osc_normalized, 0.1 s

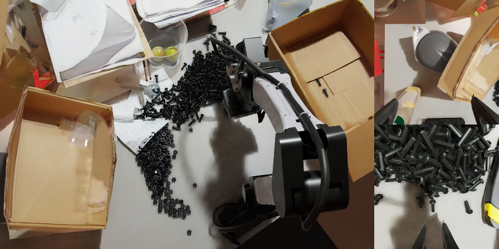R 218 -328 53, 16 -3 -99, -29 -96 -2, 17. L 269 274 304, 43 -2 -90, -1 -100 2, 92. Camera -14 -18 932, 29 -19 -94, -55 -84 0

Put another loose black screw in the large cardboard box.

[0.001, 0.003, -0.019, 0.000, 0.000, 0.000, 0.63, 0.000, 0.000, 0.000, 0.000, 0.000, 0.000, -1.00]
